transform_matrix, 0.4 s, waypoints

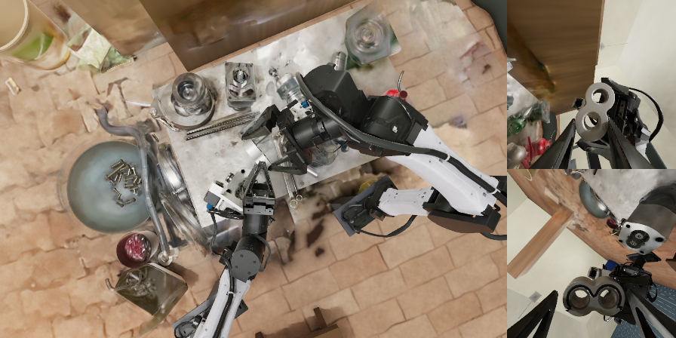R 298 -61 356, 26 79 -55, -77 -18 -61, 92. L 277 -47 335, 72 -58 37, -34 16 93, 40. Camera 216 14 894, 11 -8 -99, -56 -83 0
right matrix: 0.586 -0.769 0.256 0.298 -0.583 -0.180 0.793 -0.061 -0.563 -0.614 -0.553 0.356; gripper: 0.092
left matrix: 0.601 -0.344 0.722 0.277 0.795 0.162 -0.585 -0.047 0.084 0.925 0.370 0.335; gripper: 0.040

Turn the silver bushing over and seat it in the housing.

right matrix: 0.589 -0.765 0.260 0.297 -0.582 -0.178 0.793 -0.062 -0.561 -0.619 -0.550 0.358
left matrix: 0.600 -0.344 0.722 0.277 0.795 0.162 -0.584 -0.047 0.084 0.925 0.370 0.335; gripper: 0.000
